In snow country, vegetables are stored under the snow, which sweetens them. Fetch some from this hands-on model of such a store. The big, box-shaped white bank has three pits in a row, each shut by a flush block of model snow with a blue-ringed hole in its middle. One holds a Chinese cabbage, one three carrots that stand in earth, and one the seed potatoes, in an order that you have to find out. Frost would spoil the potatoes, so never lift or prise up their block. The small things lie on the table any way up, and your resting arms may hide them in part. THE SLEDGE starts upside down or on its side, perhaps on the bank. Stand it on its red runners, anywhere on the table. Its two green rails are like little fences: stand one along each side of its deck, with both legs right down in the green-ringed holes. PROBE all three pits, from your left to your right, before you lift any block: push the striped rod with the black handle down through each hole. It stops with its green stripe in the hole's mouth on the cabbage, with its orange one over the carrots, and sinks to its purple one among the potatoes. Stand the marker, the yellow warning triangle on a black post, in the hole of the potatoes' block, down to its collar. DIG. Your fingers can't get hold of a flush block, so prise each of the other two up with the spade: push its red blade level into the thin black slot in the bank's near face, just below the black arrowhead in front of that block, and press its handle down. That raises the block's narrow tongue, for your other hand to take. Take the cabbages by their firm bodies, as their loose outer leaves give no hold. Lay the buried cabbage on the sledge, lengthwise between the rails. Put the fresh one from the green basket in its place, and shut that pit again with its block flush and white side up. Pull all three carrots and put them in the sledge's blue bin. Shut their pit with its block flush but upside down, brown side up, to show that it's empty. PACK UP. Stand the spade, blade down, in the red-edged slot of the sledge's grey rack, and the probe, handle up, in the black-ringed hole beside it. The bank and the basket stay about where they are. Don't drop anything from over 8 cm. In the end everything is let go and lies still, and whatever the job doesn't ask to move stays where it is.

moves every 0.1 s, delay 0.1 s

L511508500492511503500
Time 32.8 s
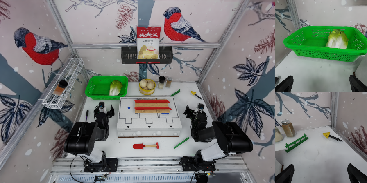C550 R607694370527519594596506472093 L434691371481518597598504518093

L522515501483521506500
L532506502480531508495
L537494504480537509495
L542487502480540510487
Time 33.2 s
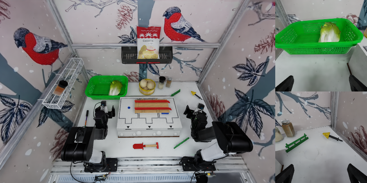C550 R607694370527519594596506472093 L439692372497529596600509501090

L545488498479541510490
L549490492477542510484
L549489488477542510489
L549486484478542510484
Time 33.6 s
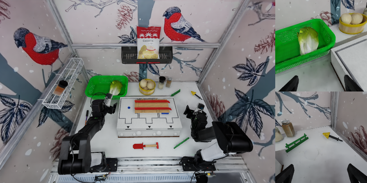C550 R607694370527519594596506472093 L450683376527544586592516463072

L549486481479543510490
L549490478477543509484
L550491475477543508489
L549489473478542508484
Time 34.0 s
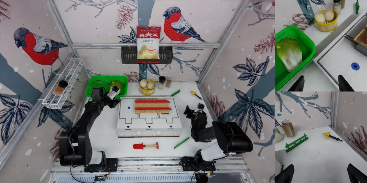C550 R607694370527519594596506472093 L464673378552562559565516426050

L548487470479542507490
L547487470480541506485
L547487471481540506490
L550494476484536504494
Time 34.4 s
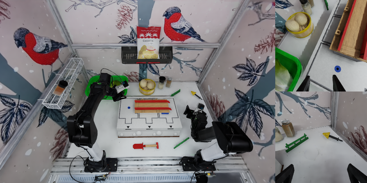C550 R607694370527519594596506472093 L476667378561573531535510407034

L553500481488532503500
L547511485491522501500
L541517491494513499500
L528519489494507498500
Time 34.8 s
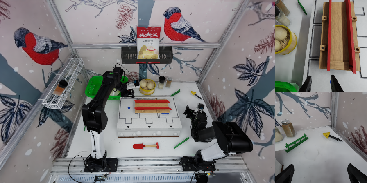C550 R607694370527519594596506472093 L492667377563577507506504400031

L521517490495504498500
L513514493495502498500
L509508495496501498500
L506502497497500498500
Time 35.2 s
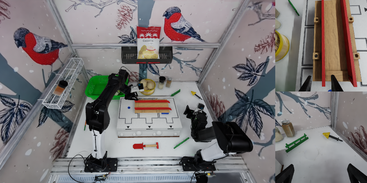C550 R607694370527519594596506472093 L498672375563578502501502400031

L505502496496500498500
L505502495496500498500
L505503495496500498500
L505503495496500498500
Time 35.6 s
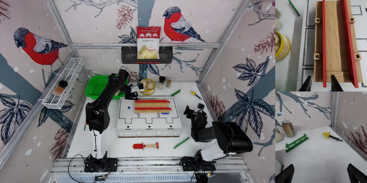C550 R607694370527519594596506472093 L498672376563578503502502400031

L504502496497501498500
L503500498
L501501499
hold
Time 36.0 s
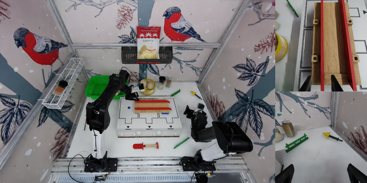C550 R607694370527519594596506472093 L499673375564577501501500400031

hold
L499498499
hold
hold
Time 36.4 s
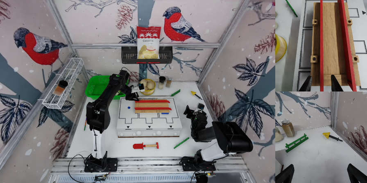C550 R607694370527519594596506472093 L499673374564576500501499400031

L500498501
L500498501
L500498501
L500498501
L500498501
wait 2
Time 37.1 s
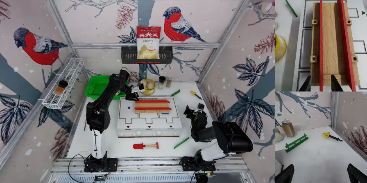C550 R607694370527519594596506472093 L499672374564576500501499400031

hold
hold
L506505504502499500500
L512511507504498499500
L517518506503498500500
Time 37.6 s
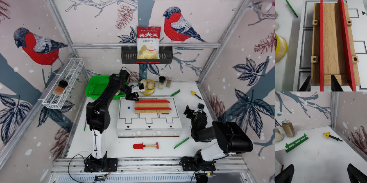C550 R607694370527519594596506472093 L500673375565576500501500400031

L518522502
L514516502502498500500
L510514502502497501500
L506510503501497501500
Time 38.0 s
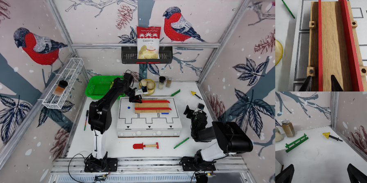C550 R607694370527519594596506472093 L505679374565576499500499400031

L505508502
L502505501
L500506501
L499505500
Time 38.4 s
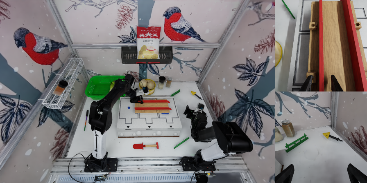C550 R607694370527519594596506472093 L507681375566575500500500400031

L498505499500498503500
L498505499500498503500
L498505499500498503500
L498505499500499503500
L498505499
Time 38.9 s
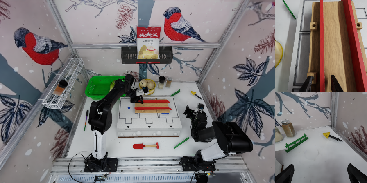C550 R607694370527519594596506472093 L507681375566575501501501400031

L498504499
L498504499
L498504499
L498504499
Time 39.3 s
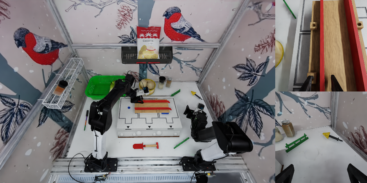C550 R607694370527519594596506472093 L507681375565576502501502400031

L498504499
L498504499498499501469
L499503499498500501469
L499503497498500500487
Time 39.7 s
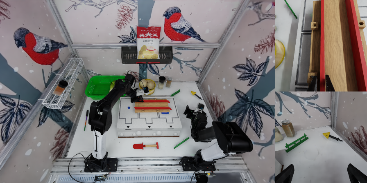C550 R607694370527519594596506472093 L507681375565576503502503400010

L500500500500500500504
hold
hold
L502496501
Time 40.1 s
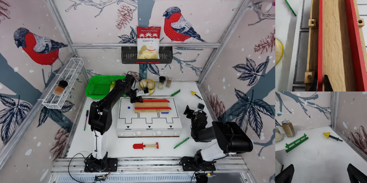C550 R607694370527519594596506472093 L506682375563578503503501400009

L504493501501501497500
L504493502501501497500
L504493501501501497491
L504493501501501497491
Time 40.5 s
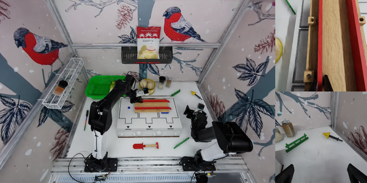C550 R607694370527519594596506472093 L506682375562578503503501400008

L503494502501501497494
L503494502501501497494
L503494502501501497494
R491495498501496503500 L502489498499501498494
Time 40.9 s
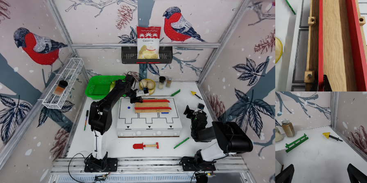C550 R607694370527519594596506472093 L506682375562578503503501400007

R483490497503492506500 L500484494497500499494
R469475492508486509494 L500473494494496500494
R456466487511481510494 L500465494492493500494
R443464482513477510488 L510465498483482498494
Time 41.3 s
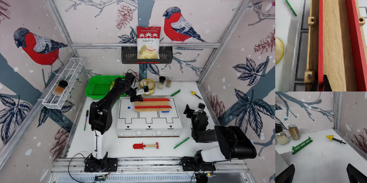C550 R601686368517512598597513481088 L507675375563578503505500400007

R436465480513475510491 L519471500474473497494
R432473477511474509487 L529480495465471492494
R432475475510474508491 L535485491460473488494
R433476472509473507486 L537486487457475485494
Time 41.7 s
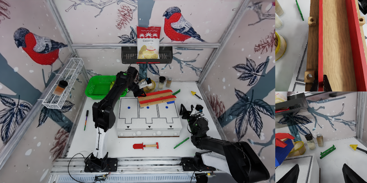C550 R583675363493498600598521507073 L513667377565576502525481405007

R434475470509473507491 L539482487457477483494
R438475467509473506489 L540478487457479483494
R442477464508473506494 L541475488458481482494
R454477468508476505500 L543473492458483482494
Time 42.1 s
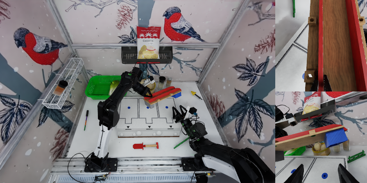C550 R562666354465487593590524537058 L524665374575565490541443429007

R464477472508479505500 L543473494458485482494
R475485489505487504500 L543475498459487483494
R481490502502493502500 L542476499461489483494
R488492506502496502500 L538487501466493485494
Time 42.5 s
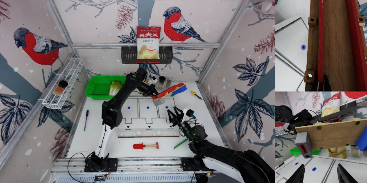C550 R551662348450481584581525554056 L536661371585549481541415467007

R492489503503498503500 L534498502471496487494
R496486498504498504500 L521510501482499492494
R497486497504498503500 L511519501491500495494
R497488498503498503500 L504513501498501496494
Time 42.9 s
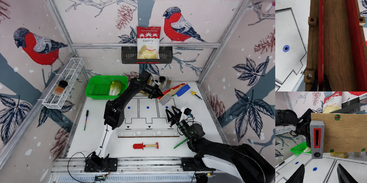C550 R549663349449482584580525554056 L545664371590536474536407497007

R497489498503498503500 L503503502502501496494
R497490498503498503500 L503492502505501495494
R498492498 L503490502506501495494
R498496499 L502490501505501495494
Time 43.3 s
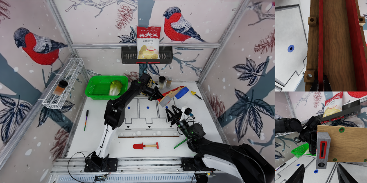C550 R549661349448479583579525556056 L545668371590536473537407501007

L502491501505502495494
L501491500504501496494
R500502500 L501491500503501497494
R500502501 L500493499503501498494
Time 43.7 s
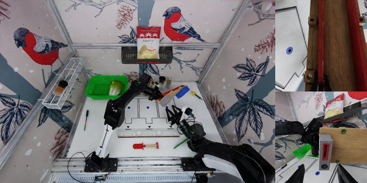C550 R549659349448478582578525557056 L546668371590534474535406499007

R500503501 L499493499
R500502501 L499494499
L499494499
L499494499
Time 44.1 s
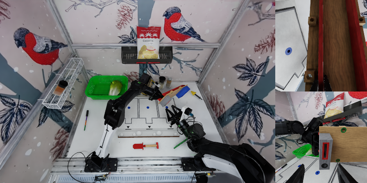C550 R549660349447478582578525557056 L546667371591533473534406498007

L499494499
L499495499
L499495499
L499495499
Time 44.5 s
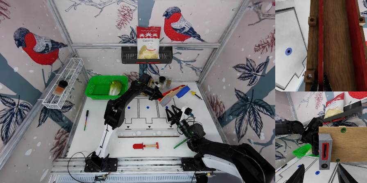C550 R549660349447478582578525557056 L546667371591533473534406497007

L499495499
L500496500
L500497500
hold
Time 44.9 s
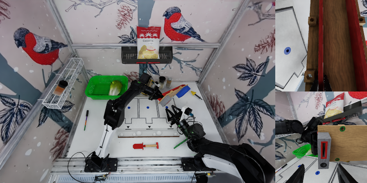C550 R549660349447478582578525557056 L546666371591533473533406496007

hold
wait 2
R497497507500499500500
R494494514502497501500
R491495521501497500500
